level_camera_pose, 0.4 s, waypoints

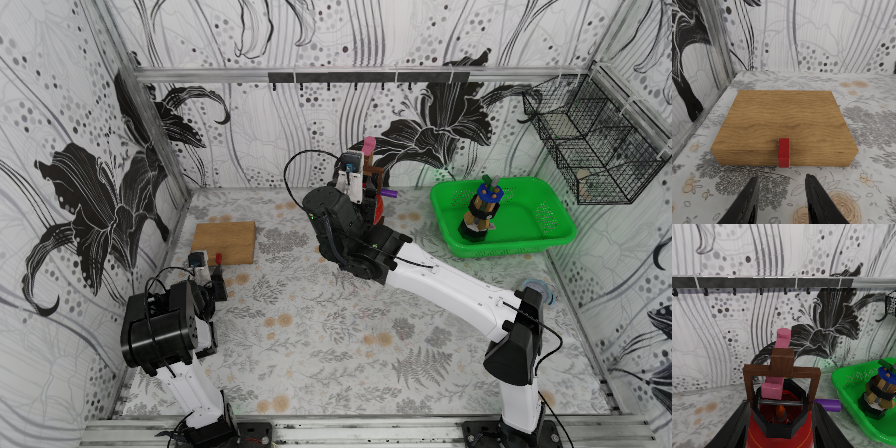R 39 525 536, 22 10 97, 97 0 -22, 46. L -332 839 527, -6 27 96, 100 1 6, 32. Camera 919, 0 78 63, 100 0 0
R510631384522510597597500478046 L417710382494527596600501506032

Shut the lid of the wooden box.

done
